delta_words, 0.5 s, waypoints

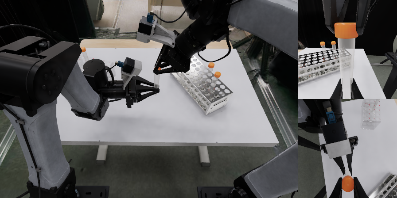R 28 344 356, -58 81 10, 21 3 98, 20. L 24 433 355, 100 1 4, 4 -1 -100, 14. Camera 567, 1 81 59, 100 -1 0

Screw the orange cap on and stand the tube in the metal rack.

R right 3 up 1 away 4 cw 28 tipright 1 close 12 L right 1 up 2 tipaway 0 close 14
